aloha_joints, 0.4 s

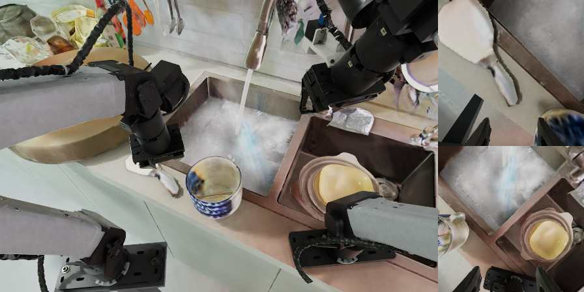R joints 14 54 71 -83 -2 1, 171 -182 412, 39 14 -91, 25 -97 -4, 56. L joints -34 71 48 -58 -6 -45, 192 121 257, 18 -1 -98, 20 -98 4, 49. Camera -165 11 722, 64 -2 -77, -8 -100 -3
[-0.591, 1.246, 0.832, -1.006, -0.097, -0.790, 0.53, 0.245, 0.938, 1.244, -1.457, -0.034, 0.009, 0.60]

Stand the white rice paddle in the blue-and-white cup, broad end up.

[-0.579, 1.340, 0.790, -0.924, -0.150, -1.063, 0.54, 0.242, 0.931, 1.240, -1.404, 0.002, 0.008, 0.61]
